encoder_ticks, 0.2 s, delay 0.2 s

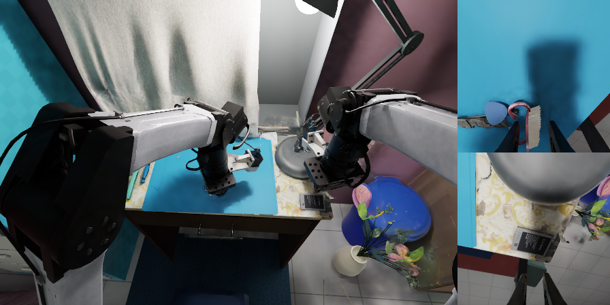R joints 7 106 78 -61 0 -10, 336 -189 79, 0 0 -100, 29 -96 0, 19. L joints -26 120 85 -54 0 38, 351 56 28, 1 0 -100, -91 -42 -1, 33. Camera 62 -7 570, 59 7 -80, 7 -100 -3
2127,3257,2930,1352,2052,1935,19,1747,3419,3020,1428,2046,2485,33

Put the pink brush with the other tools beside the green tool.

2127,3257,2930,1352,2052,1935,19,1751,3420,3012,1430,2049,2484,17
